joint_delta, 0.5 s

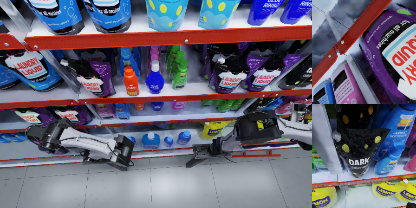R joints -98 88 77 -76 -55 -93, 101 -598 228, 81 -14 -57, -11 -99 8, 92. L joints 76 41 51 -84 30 -63, 105 399 186, 53 10 -84, 58 68 45, 87. Camera -164 21 941, 46 -3 -89, -5 -100 0

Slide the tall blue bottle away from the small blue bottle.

L197398483498371450500
